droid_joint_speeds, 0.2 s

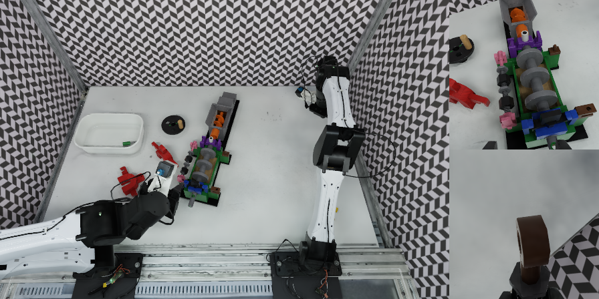R joints -9 142 142 -76 17 -59, 515 -433 105, 16 -34 -93, 72 -60 35, 22. L joints -74 51 41 -30 -42 -26, 183 91 204, 79 -36 -49, -44 -90 -5, 39. Camera -119 -39 880, 52 -1 -85, -1 -100 1

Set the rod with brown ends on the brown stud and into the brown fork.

[0.05, -0.16, 0.00, -0.23, -0.15, 0.14, 1.00, 0.05, 0.08, 0.20, -0.11, 0.10, -0.10, 0.63]
